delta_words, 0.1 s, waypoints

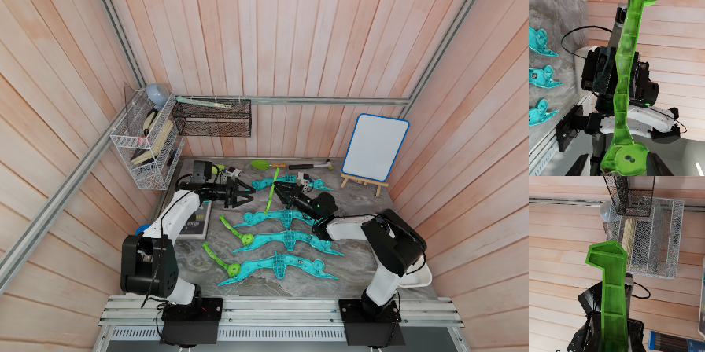R 50 621 486, -83 -22 52, -17 98 14, 16. L -39 607 433, 98 18 4, 18 -98 7, 39. Camera 886, 1 76 65, 100 -1 0

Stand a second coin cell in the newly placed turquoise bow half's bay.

R left 5 down 7 away 5 tipnear 1 tipright 1 close 16 L near 1 tipaway 0 open 1
